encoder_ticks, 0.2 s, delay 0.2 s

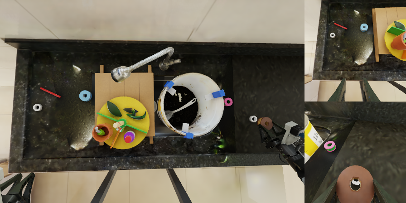R joints -54 137 90 -15 -55 -54, 406 -560 73, 82 26 -51, 28 -96 -4, 57. L joints 22 68 62 -51 12 19, 288 310 261, 57 1 -82, 0 -100 -1, 30. Camera 459 -10 692, 8 -7 -99, -1 -100 6
1429,3608,3073,1879,1423,1430,57,2302,2817,2750,1463,2184,2261,30

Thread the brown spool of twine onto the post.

1467,3495,2966,1860,1402,1391,16,2302,2817,2750,1463,2184,2261,29
